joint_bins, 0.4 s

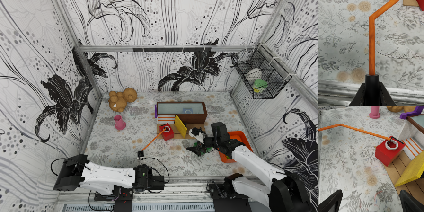R joints 19 61 31 -16 -39 -33, 225 -115 140, 31 77 -56, 93 -36 1, 88. L joints -90 69 37 -62 -33 -96, 95 154 80, 56 6 -83, 9 -100 -1, 17. Camera -146 69 908, 64 -1 -77, -2 -100 0

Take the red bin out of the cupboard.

128 128 128 128 128 128 255 128 124 141 109 128 128 0
